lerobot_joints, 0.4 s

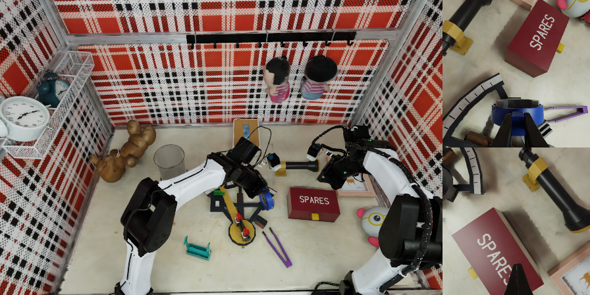R joints -6 95 76 -58 -21 -55, 354 -287 146, 25 32 -91, 77 -64 -1, 0. L joints -42 115 91 -33 25 15, 325 -91 136, 7 -64 -77, -91 -35 21, 11. Camera -124 52 898, 64 0 -77, -1 -100 -1
{"right_j1.pos": -6.3, "right_j2.pos": 94.7, "right_j3.pos": 75.8, "right_j4.pos": -57.8, "right_j5.pos": -20.9, "right_j6.pos": -54.7, "right_grip.pos": 0, "left_j1.pos": -42.4, "left_j2.pos": 115.0, "left_j3.pos": 91.1, "left_j4.pos": -33.4, "left_j5.pos": 24.8, "left_j6.pos": 14.7, "left_grip.pos": 12}

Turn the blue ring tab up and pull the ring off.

{"right_j1.pos": -6.3, "right_j2.pos": 94.7, "right_j3.pos": 75.8, "right_j4.pos": -57.8, "right_j5.pos": -20.9, "right_j6.pos": -54.7, "right_grip.pos": 0, "left_j1.pos": -47.2, "left_j2.pos": 110.1, "left_j3.pos": 84.3, "left_j4.pos": -26.9, "left_j5.pos": 12.0, "left_j6.pos": 17.3, "left_grip.pos": 0}
